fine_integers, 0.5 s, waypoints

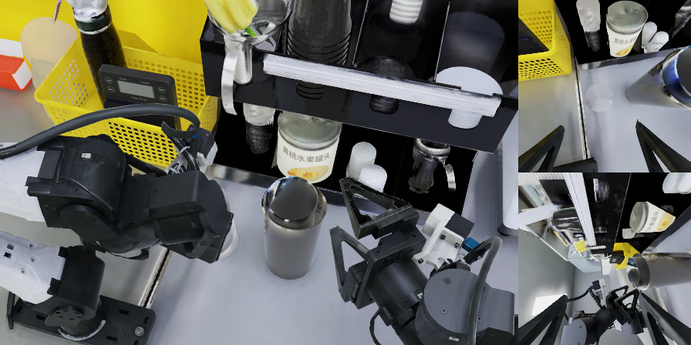R 127 -56 245, 74 67 -7, -8 -1 -100, 91. L 133 137 149, 61 -12 -78, -18 -98 1, 91. Camera -212 -52 770, 57 16 -81, 28 -96 0
12692,-5618,24542,-15106,7172,-6034,9108,13265,13683,14944,28900,-2561,10065,9115

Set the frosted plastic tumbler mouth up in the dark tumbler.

12772,-5691,22920,-15380,7314,-6167,9168,13502,14120,14577,28837,-2545,10449,9134
